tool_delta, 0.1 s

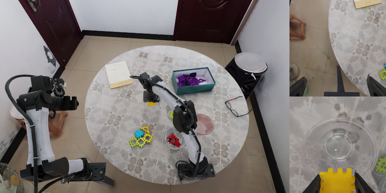R 31 864 548, 2 98 19, 100 -2 -2, 50. L -397 661 401, 1 88 47, 100 -3 4, 92. Camera 980, -1 83 56, 100 2 0

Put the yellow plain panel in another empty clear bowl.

R512502535505495482487 L500500500500500500500
